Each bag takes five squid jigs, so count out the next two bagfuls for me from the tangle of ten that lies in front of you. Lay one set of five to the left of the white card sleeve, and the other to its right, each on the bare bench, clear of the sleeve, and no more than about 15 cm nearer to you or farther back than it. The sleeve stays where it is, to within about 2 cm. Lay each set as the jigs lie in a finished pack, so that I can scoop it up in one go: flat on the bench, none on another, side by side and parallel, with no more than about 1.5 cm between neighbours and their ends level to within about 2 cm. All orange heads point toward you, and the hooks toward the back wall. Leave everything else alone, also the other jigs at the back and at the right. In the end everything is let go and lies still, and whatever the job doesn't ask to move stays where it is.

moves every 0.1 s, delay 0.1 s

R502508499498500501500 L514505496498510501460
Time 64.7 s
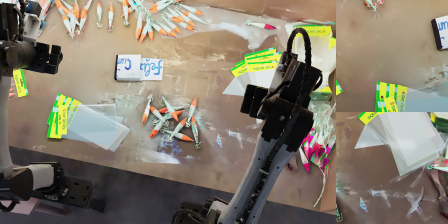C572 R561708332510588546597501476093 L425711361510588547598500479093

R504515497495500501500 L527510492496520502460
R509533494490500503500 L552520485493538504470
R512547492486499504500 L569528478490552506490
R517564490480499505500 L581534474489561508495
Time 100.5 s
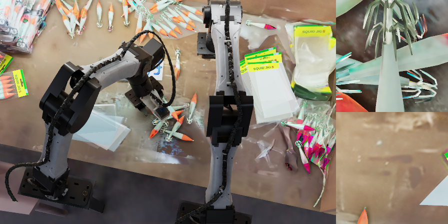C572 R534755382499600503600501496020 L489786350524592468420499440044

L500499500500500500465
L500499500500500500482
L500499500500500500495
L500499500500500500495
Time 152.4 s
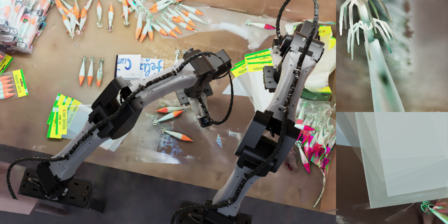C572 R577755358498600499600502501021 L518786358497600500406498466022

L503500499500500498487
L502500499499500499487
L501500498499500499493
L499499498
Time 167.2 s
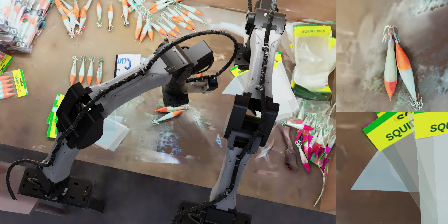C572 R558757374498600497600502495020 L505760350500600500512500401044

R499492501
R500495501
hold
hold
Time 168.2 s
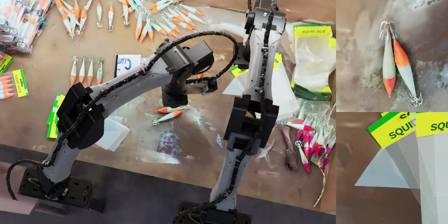C572 R558755374498600499600501495020 L505760350499600499510499400044

L479522500500499500477
L472543500500499500488
L474550504502499497500
L490539510505499493500
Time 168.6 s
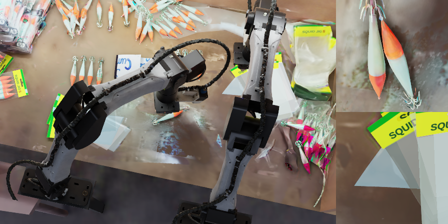C572 R558755374498600499600501495020 L495774346492599494511494401022

L504529512506500491500
L512510513507500491500
L509502511505500493500
L504499506503499495500
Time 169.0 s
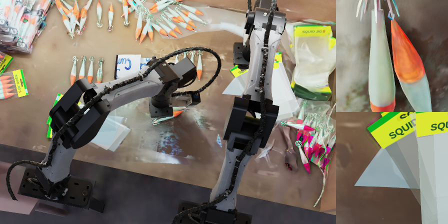C572 R558755374498600499600501495020 L496782349496600498510498401022

L500499503502499497500
L499499502
L498499501
L498497502
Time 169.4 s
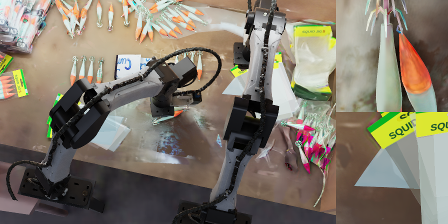C572 R558755374498600499600501495020 L496782349497600499510499400022

L499496502
L500494502
L501495501
L501497500
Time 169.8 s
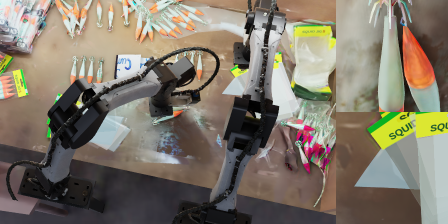C572 R558755374499600499600501495020 L495781349499600500511500401022

hold
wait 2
L499507501
L499513503
L502515502
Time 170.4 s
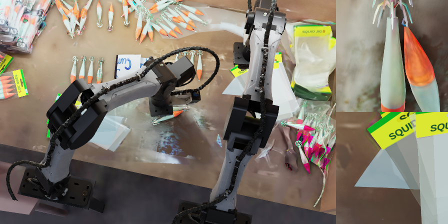C572 R558755374499600499600501495020 L495782350499600500511500401022

L505516500
L507515498
L507515497
L507515497498501502500
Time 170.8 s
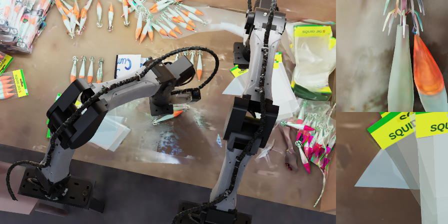C572 R558755374499600499600501495020 L496783351500600501511501401022

L507513498
L507510499
L508508500
L508507500
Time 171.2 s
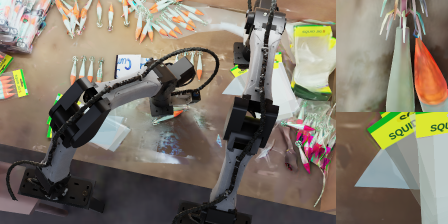C572 R558755374499600499600501495020 L496784351499600500511500401022

L507507499
L506508498
L506508498
L505507498
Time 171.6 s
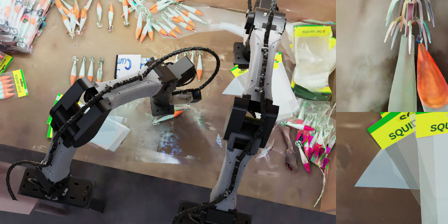C572 R558755374499600499600501495020 L497785351499600500511500401022

L503504498
L502501499
hold
hold
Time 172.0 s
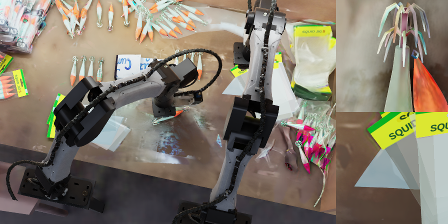C572 R558755374499600499600501495020 L498786351498600500511500401022

hold
L501500500500500500487
L501499500500500500487
L500499500500500500493
L499500500499500500495
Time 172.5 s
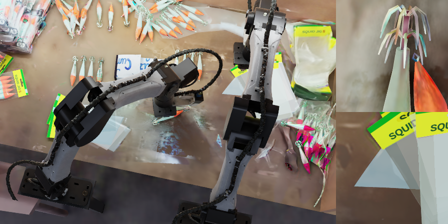C572 R558755374499600499600501495020 L498786351499600500511500401014

L499501499499500500495
L499501500499500500495
L499501500500500501505
L499493500
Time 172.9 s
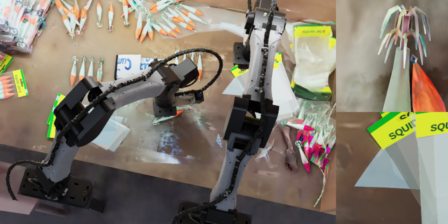C572 R558755374499600499600501495020 L498786350499600499511499401014

L499485501
L498467501
L496453499
R491501496500491500525 L474445505500489501500
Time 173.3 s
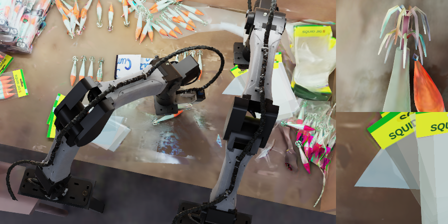C572 R558755374499600499600501495020 L500781352499600499511499401014

R482501492500482500525 L451442510500478500500
R464499484501464500513 L426455517500467501500
R451491483505449500500 L412473521499459501500
R443486481507439501500 L408492519498456503500
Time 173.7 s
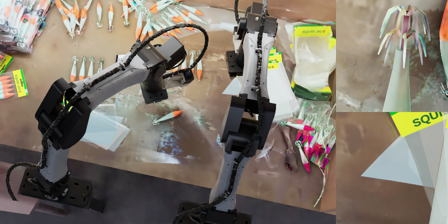C572 R549760367498600492598504521045 L483766358501600501537500407014

R442486482508434501500 L412499518498456502500
R443491482506432501500 L416498520499456501500
R443496480505431501500 L418495522502456500500
R442497479504430501500 L419494523503456500500
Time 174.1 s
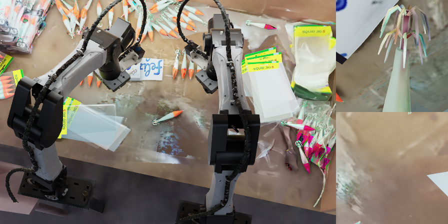C572 R528758359500600495563504577045 L455768366499600497576499436014

R442496478504430501500 L419495522503457500500
R444494479504431502500 L421497522502458500500
R445495478503433502500 L423499522502459501500
R456495481503444502500 L445507517502470501500
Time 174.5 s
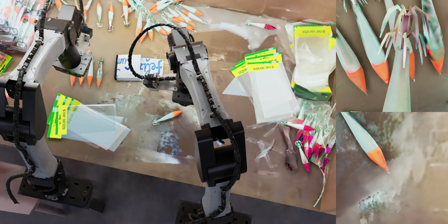C572 R508759351502600496499504600045 L428768374500600498597499477014

R465496484502454501500 L466518512501480501500
R481495492502471501500 L485516504500490501500
R492494497502484501500 L494510501500495501500
R498494499501492501500 L496505498
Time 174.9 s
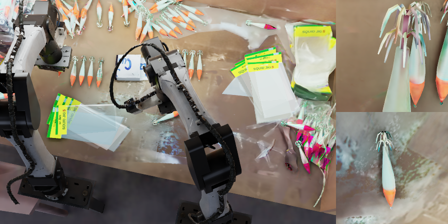C572 R499759347502600498463503593045 L420771377501600499600499493014

R500494498501496501500 L496503497
R500494498501497501500 L496503496
R500494498 L496503495
R500494498 L496503496
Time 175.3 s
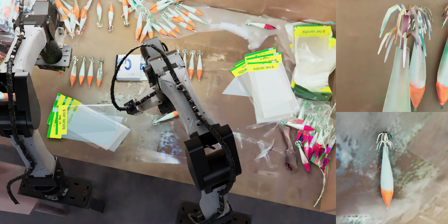C572 R499759347502600498460502592045 L420772377501600499600499494014

R500496498 L496501497
R500499498 L497499499
R500500498 L498499500
hold
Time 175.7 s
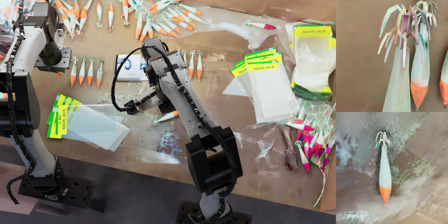C572 R499758347502600499460501591045 L420772376501600498600499495014

hold
hold
hold
hold
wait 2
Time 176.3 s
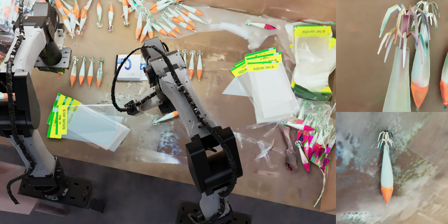C572 R499758347502600499460502591045 L419772376500600498600499495014

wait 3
R506512501500501500492 L499510498500498500500
R512524502500501500492 L499521496501496500500
R514546503500501500495 L499527497501495500500
R513559508 L499527501502496500500
R506556512505499501500 L499520507503498500500
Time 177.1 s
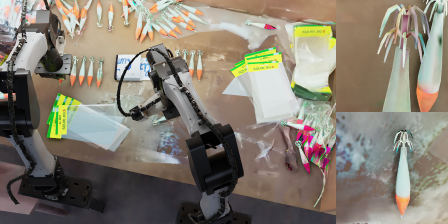C572 R504769343503600494461507592037 L419779373501600497600499498014

R499548515506498502500 L500518508
R496536517506499502500 L500516506
R496527515505499501500 L500517503
R497520512503499501500 L501516501
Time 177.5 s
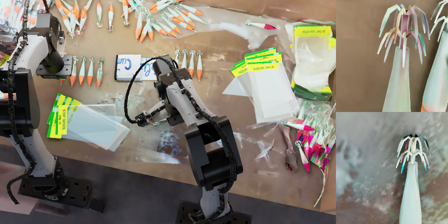C572 R504780345502600497461504592037 L419782375500600500600500499014

R498517509 L501515500
R499516505 L501513500
R499516503 L501511499
R499514502 L501510499
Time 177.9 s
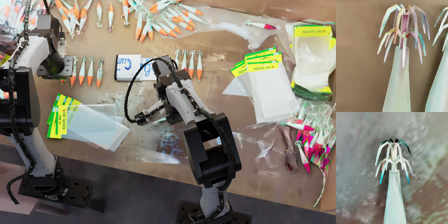C572 R504782346501600499461501592037 L419783376500600501600500499014

R499512502 L501509498
R499511501 L501509498
R499510501 L501509498497500500500
R500510500 L501508498
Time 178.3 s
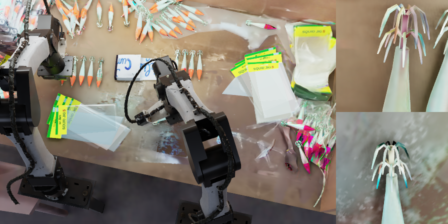C572 R504783347501600499461501592037 L419785375500600500600500499014

R500508500 L501504499
R500505500
R499502501
hold
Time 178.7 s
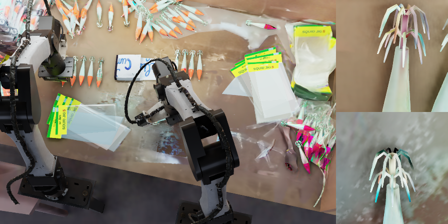C572 R504785347501600498461502592037 L419786375500600498600500499014

hold
hold
hold
R500500499500499500472 L501500501500500500514
R500500499500499500472 L501499501500500500507
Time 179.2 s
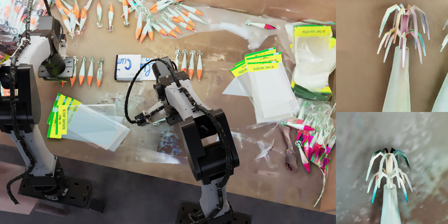C572 R503785347501600499461502592022 L419786375500600498600500500017

R500500499500500499487
hold
hold
hold
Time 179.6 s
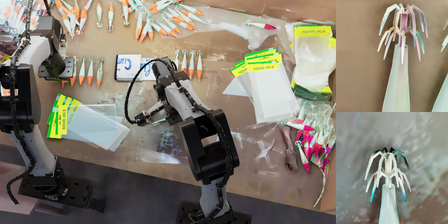C572 R503785347501600499460502592014 L419786375500600498600500500021

R502500500500500500505
R502500500
R502500500 L500499502
hold
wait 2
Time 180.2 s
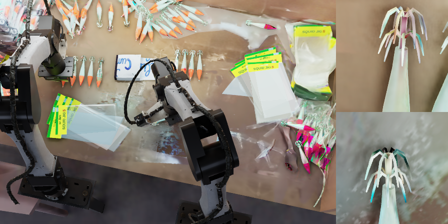C572 R503785347501600499460502591014 L419786376500600499600500500021

hold
R501492500 L500492500
R501485499 L500483500
R501467500 L501462500
R501449500500501500500 L503443497
R506436514502516500500 L520430498500502500524
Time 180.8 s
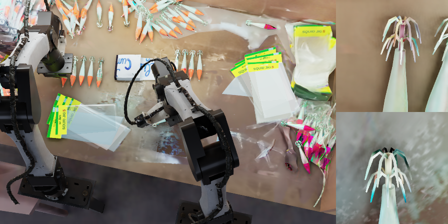C572 R503782346502600496460505591014 L419779378500600499600500500021

R513431524503532500500 L537424496500503500524
R524452530501549500500 L545440492498504499528
R530473529498560500500 L541458487495503499516
R531493528496565500500 L521478483494500500508
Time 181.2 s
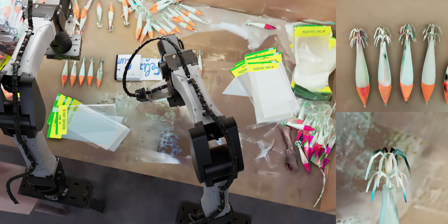C572 R509764358500600502496498600014 L432759382500600504600500493059

R529502530495567500500 L507489485494498500500
R526499535497569500500 L500497487495498500500
R526495539500570500500 L499498490496499500500
R526493539501570500500 L500498494
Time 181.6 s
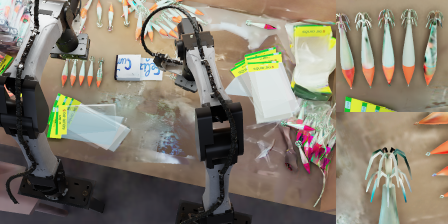C572 R519767370500600498558502582014 L434757379500600500600500494059

R527495537500570500500 L500498495
R526497536500569500500 L500498497
R526500535499569500500 L500499498
R518509524499553500500
